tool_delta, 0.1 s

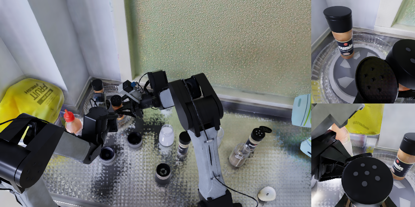R -142 734 530, -97 24 -10, -10 2 100, 38. L -182 744 513, 3 45 89, 100 -7 0, 0. Camera 805, 0 80 60, 100 0 0

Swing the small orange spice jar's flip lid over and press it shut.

R498500501500499500462 L529494483499504497500
